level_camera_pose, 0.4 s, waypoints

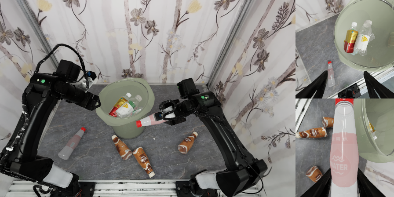R 96 592 390, -51 82 25, -31 -45 84, 51. L -248 537 428, 24 88 42, 90 -3 -44, 80. Camera 869, 2 77 64, 100 -2 0
R524648347449582525469455584051 L438634357524588542590497456080

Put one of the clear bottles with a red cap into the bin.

R510623356442568544524462589010 L416654348514596524591497459081
